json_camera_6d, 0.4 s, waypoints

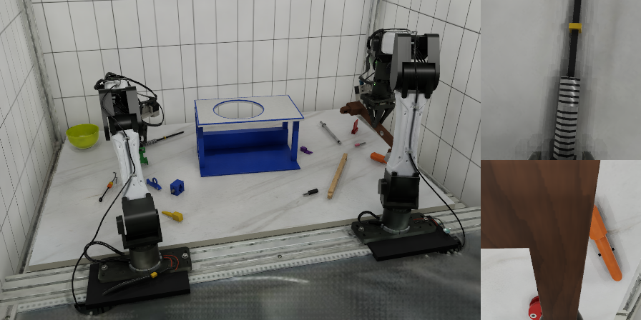R 408 -110 1298, 0 87 49, 94 -17 31, 12. L -335 -68 1463, 23 56 80, 73 44 -52, 24. Camera 685, 0 -87 -49
{"right": {"position": [0.408, -0.110, 1.298], "rotation": [-0.352, -0.456, 0.818, 0.936, -0.171, 0.308], "gripper": 0.012}, "left": {"position": [-0.335, -0.068, 1.463], "rotation": [0.642, -0.702, 0.308, 0.732, 0.441, -0.520], "gripper": 0.024}}

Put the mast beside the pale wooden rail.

{"right": {"position": [0.408, -0.110, 1.298], "rotation": [-0.352, -0.456, 0.817, 0.936, -0.172, 0.308], "gripper": 0.000}, "left": {"position": [-0.331, -0.073, 1.466], "rotation": [0.651, -0.700, 0.292, 0.723, 0.455, -0.520], "gripper": 0.024}}
